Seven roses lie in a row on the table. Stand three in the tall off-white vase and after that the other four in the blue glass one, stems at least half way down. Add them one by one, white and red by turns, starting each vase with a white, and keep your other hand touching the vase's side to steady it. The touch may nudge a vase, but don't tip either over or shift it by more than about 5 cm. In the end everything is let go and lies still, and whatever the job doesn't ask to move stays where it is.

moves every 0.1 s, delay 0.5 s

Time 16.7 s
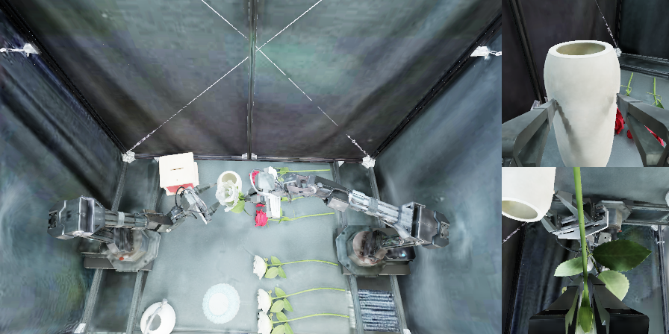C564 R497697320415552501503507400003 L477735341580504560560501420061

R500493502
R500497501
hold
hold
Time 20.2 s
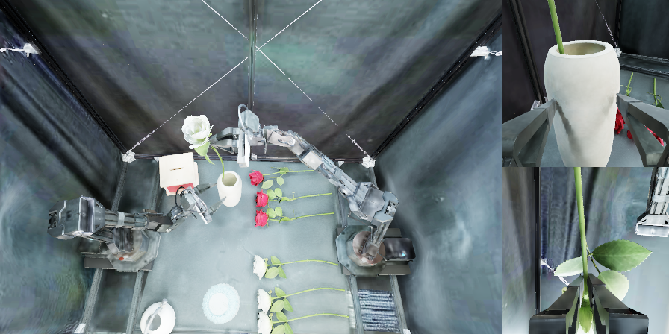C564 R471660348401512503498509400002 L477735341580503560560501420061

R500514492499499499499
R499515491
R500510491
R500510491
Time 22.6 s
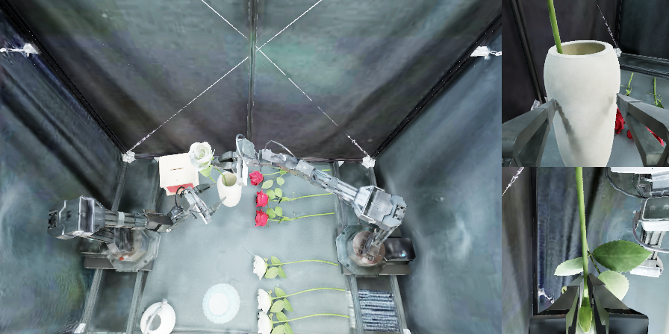C564 R471692347401515502499507400002 L477735341580503560560501420061

R505516498
R505516498498500501499
R505513499
R505513499
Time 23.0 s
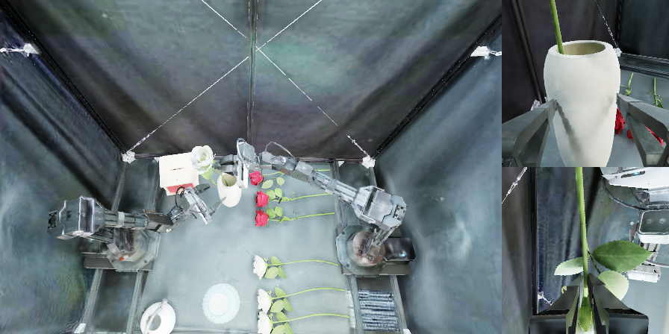C564 R471697347401515502499508400002 L477735341580503560560501420061

R505512498
R504514498
R504511499
R503512498
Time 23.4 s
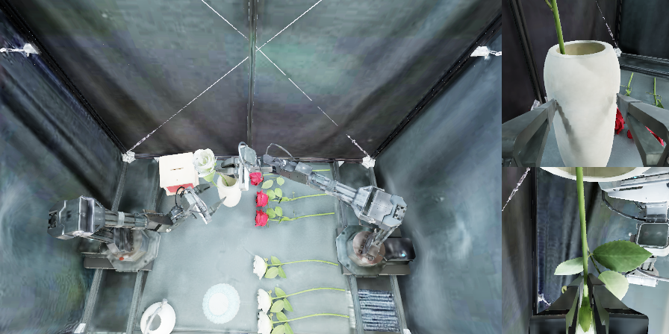C564 R472701347401514502499508400002 L477735341580503560560501420061

R503513499
R503514498
R503513499
R502513499
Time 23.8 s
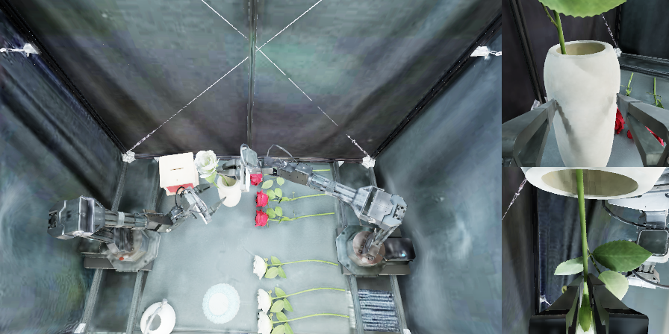C564 R473704347401513502498507400002 L477735341580503560560501420061

R502514498
R502514499
R502515499
R502515499
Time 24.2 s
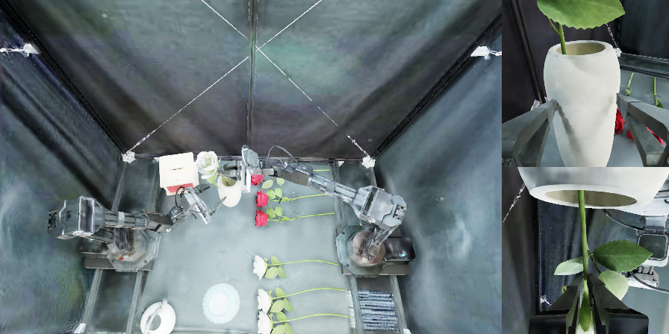C564 R473706347401512503498507400002 L477735341580503560560501420061

R502515499498499500499
R502516499
R502514498
R502515498
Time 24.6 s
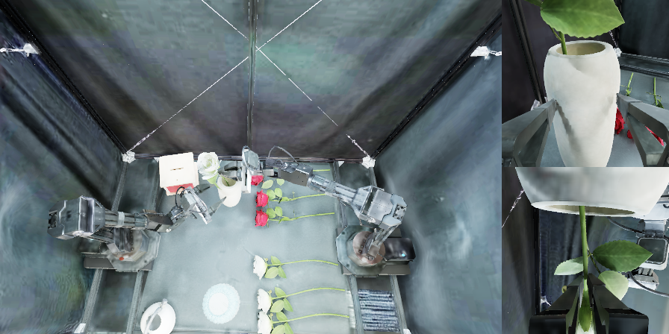C564 R474708347401512503498507400002 L477735341580503560560501420061

R502515499
R502513498
R502511499
R501509498
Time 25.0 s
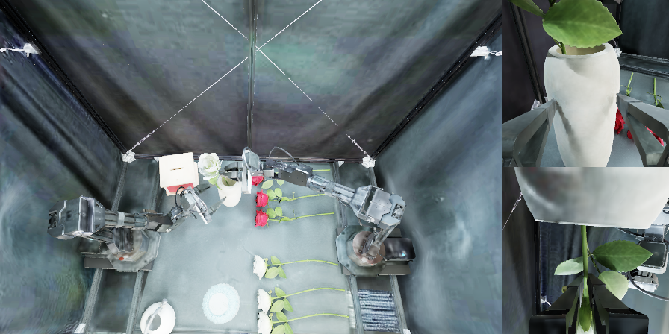C564 R474709348401511502498507400002 L477735341580503560560501420061

R501508497
R501509497
R501508497
R501507498
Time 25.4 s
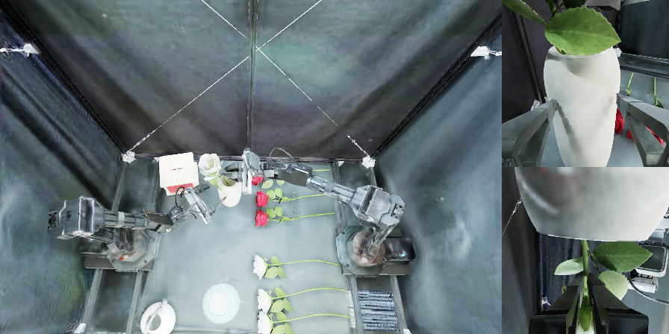C564 R474711348401511502498507400002 L477735341580503560560501420061

R500504498
R500503499
hold
hold
hold
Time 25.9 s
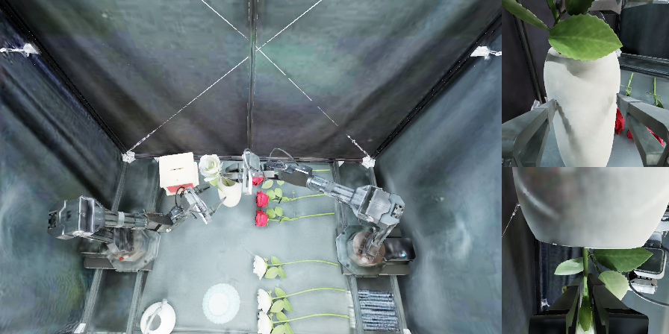C564 R475712347401512502499506400000 L477735341580503560560501420061

hold
hold
hold
R500499500500500500527
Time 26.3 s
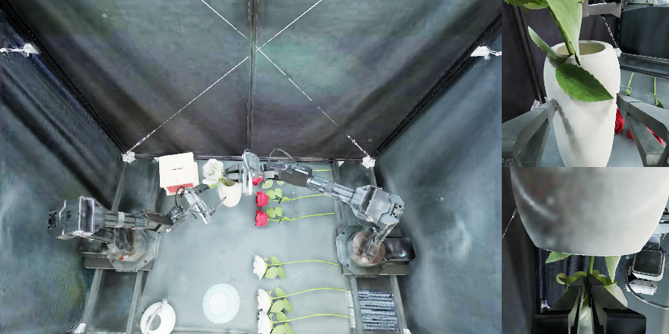C564 R475713347401512502499506400000 L477735341580503560560501420061

R500499500500500500527
R500499499500500500519
hold
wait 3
R506498499
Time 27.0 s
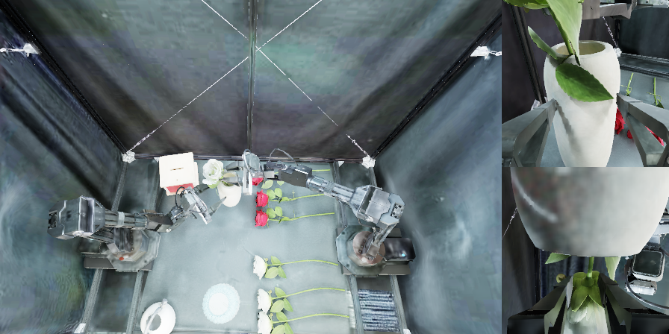C564 R475713347401512502499506400026 L477735341580503560560501420061

R512498500
R517494501
R518490501
R519491501
R517491501
R523481499500500496500
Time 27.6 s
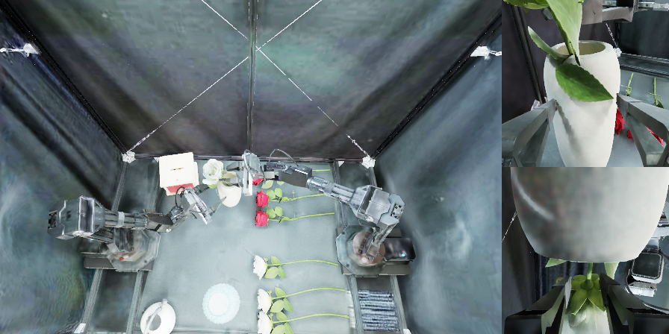C564 R476714347401513501499505400026 L477735341580503560560501420061

R529470497499500491500
R532463492500501487517
R531464487502501485517
R527460481503500486510
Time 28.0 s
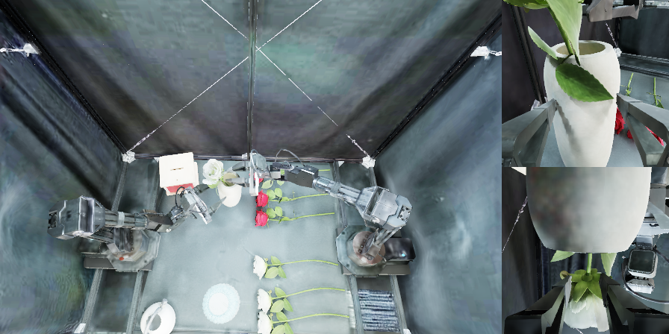C564 R481714347401513502499504400026 L477735341580503560560501420061

R525462478503500485500
R514473483504499491500
R506484491504499496500
R500492497503499500500
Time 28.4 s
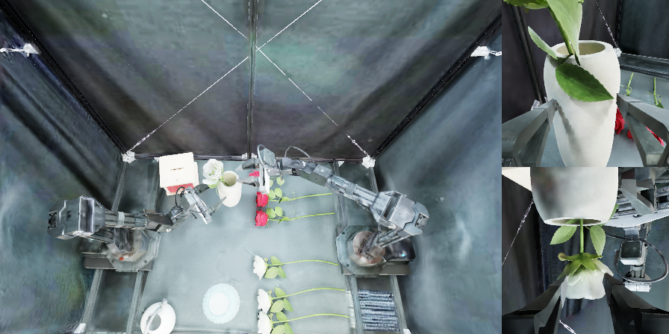C564 R491707345404526500499498400038 L477735341580503560560501420061

R498493499
R498492499
R498492499
R498494499
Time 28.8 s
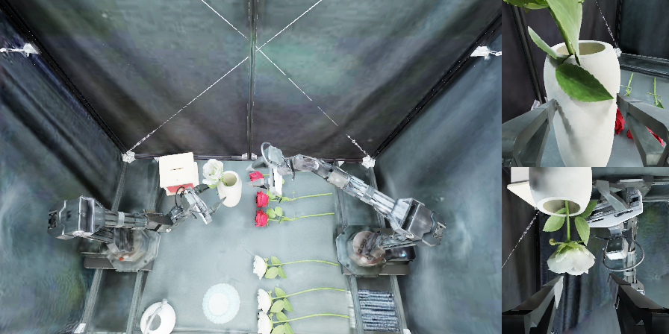C564 R499698339409541501498499400043 L477735341580503560560501420061

R498495499
R499498499
hold
hold
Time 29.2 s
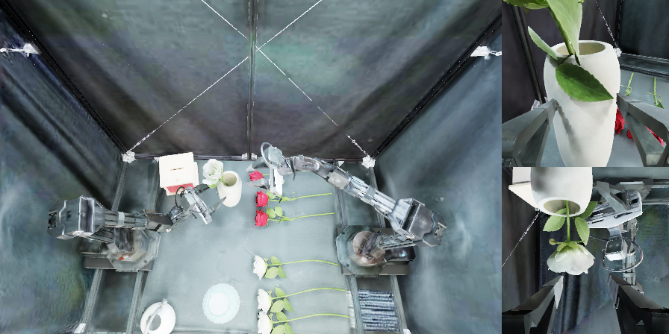C564 R499697339409542501499500400043 L477735341580503560560501420061

hold
hold
hold
hold
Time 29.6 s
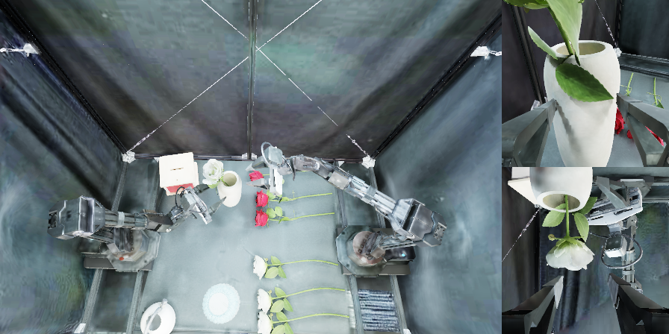C564 R498696338409541501499500400043 L477735341580503560560501420061

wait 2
R500507501500500497500
R501526501499499491500
R503552502498498483500
R507580504497497473500
R516602505496497465500
R528614506496497459500
R542617506497497455500
R553611507498498453500
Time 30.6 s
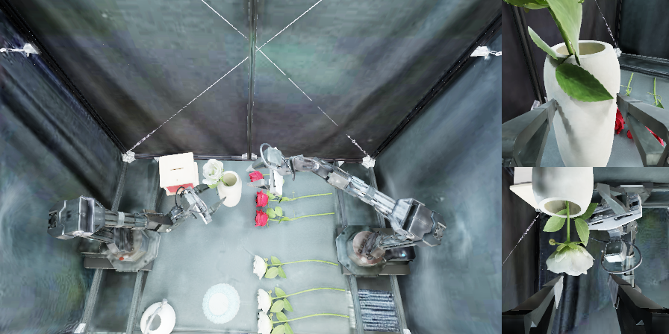C564 R499700339411546501500501400043 L477735341580503560560501420061

R560599508500499454500
R563583510502500457500
R559565510503500462500
R549547509503500470500
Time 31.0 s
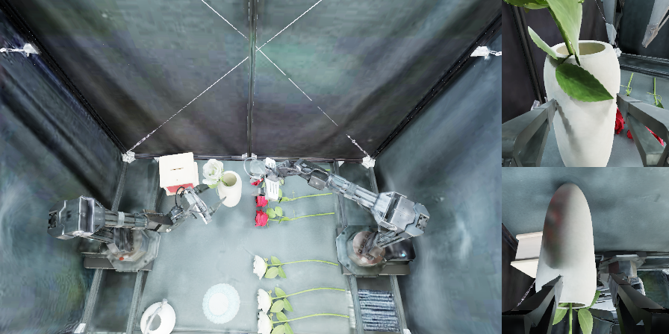C564 R506737341442581496503497400043 L477735341580503560560501420061

R534530506502500480500
R520517503500500489500
R511508500500500494500
R507506499500500497500
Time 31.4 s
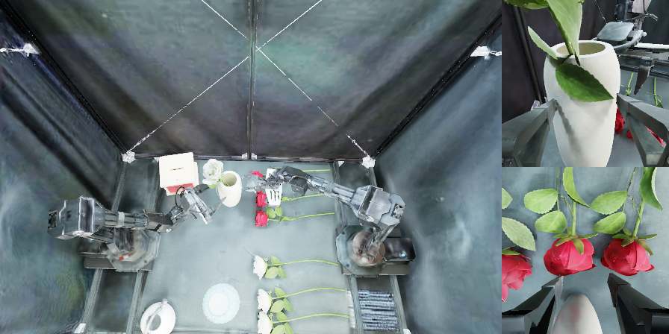C564 R523764345483599497501498400043 L477735341580503560560501420061

R507505499
R506505499
R506505498
R504503499
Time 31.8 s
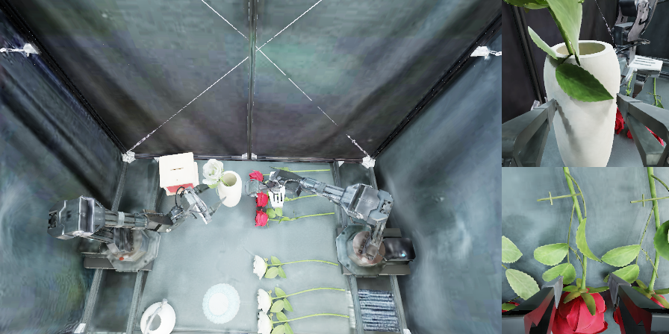C564 R532772347503600500501500400043 L477735341580503560560501420061

R502502500
R502502499
hold
hold
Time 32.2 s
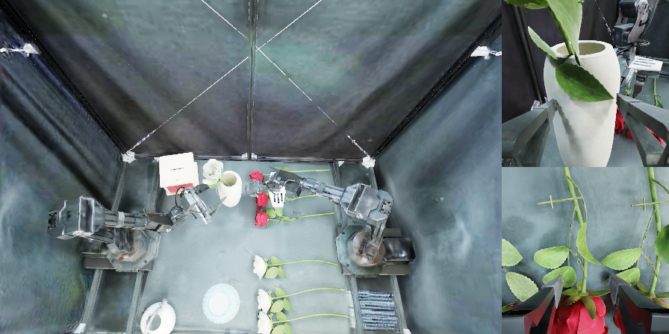C564 R533773347504600500501500400043 L477735341580503560560501420061

hold
hold
R500506500
R500512500
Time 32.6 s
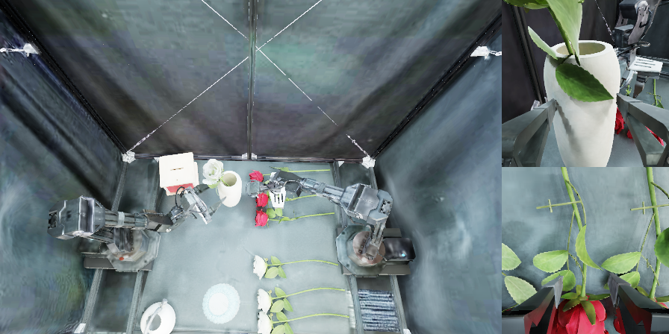C564 R533774347505600500501500400043 L477735341580503560560501420061

R500516499
R500516498
R500517498
R501513498
R500507499500500500484
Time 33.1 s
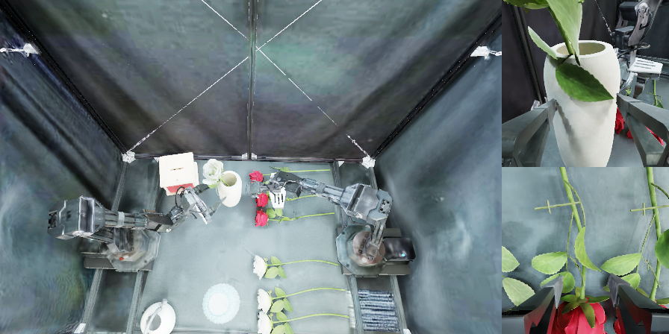C564 R534775347506600500501500400043 L477735341580503560560501420061

R501503500500500500484
R499501501500500500491
hold
hold
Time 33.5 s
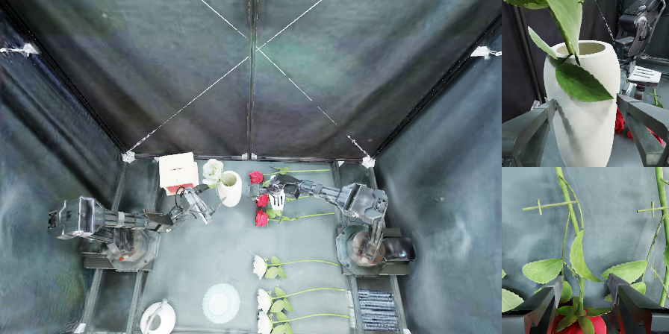C564 R534781346506600500501500400043 L477735341580503560560501420061

hold
R499499500500500501472
R499499500500500500472
R499499501500500500486
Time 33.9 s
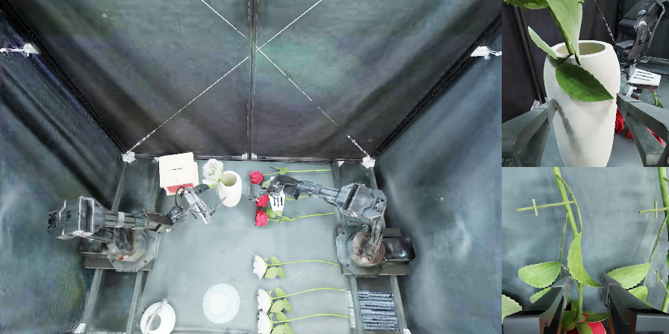C564 R534782346506600500501500400028 L477735341580503560560501420061

hold
R498498501
hold
hold
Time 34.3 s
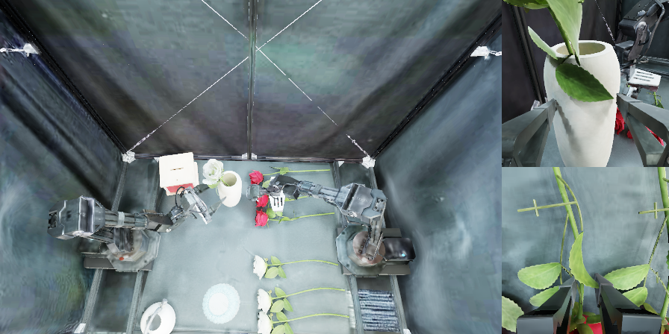C564 R534782346506600499501499400004 L477735341580503560560501420061

R500486500
R500473500
R500453500500500503499
R499438501501501505499
R502432499501503511499
R504432499500505515499
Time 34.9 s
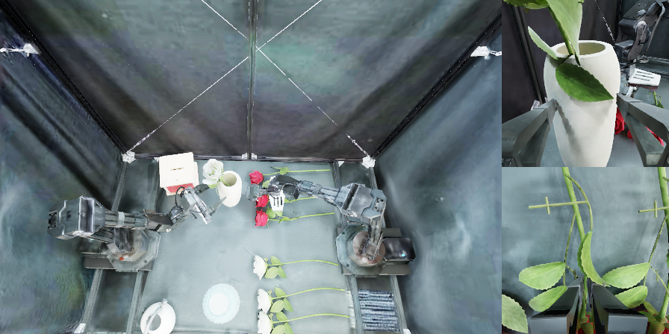C564 R534782346507600499501499400001 L477735341580503560560501420061

R507437498500506519499
R509443496499506520499
R509449495499507521499
R508453495499507521499
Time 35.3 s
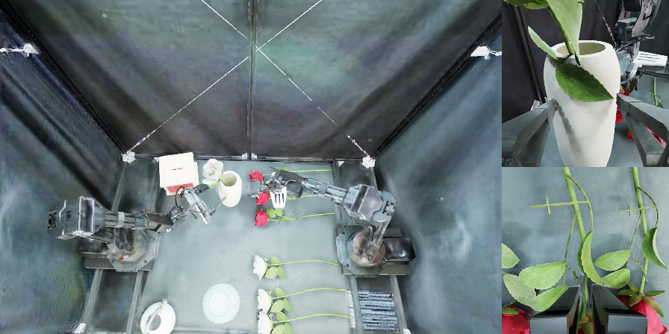C564 R534767345504600498500498400001 L477735341580503560560501420061

R507454496499507521499
R507455496499507521499
R507454495499507521499
R507454495498507521499
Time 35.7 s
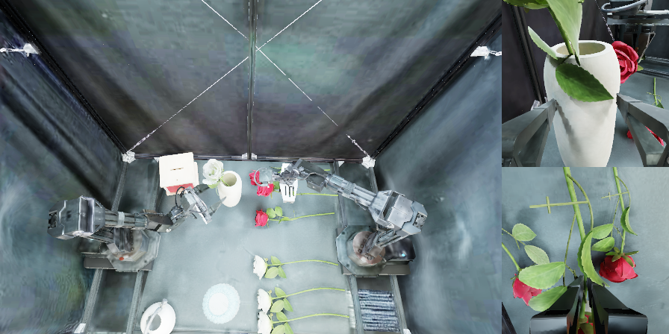C564 R535745343482598498494497400001 L477735341580503560560501420061

R505472497498505514499
R503489500499502507499
hold
R500503501
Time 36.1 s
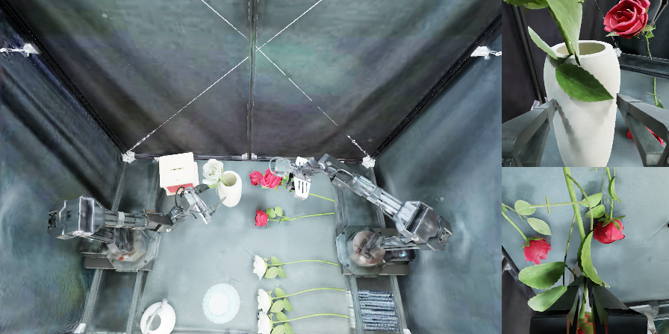C564 R537728342457590500487494401001 L477735341580503560560501420061

R501503501
R501504502
R501503501
R501502501
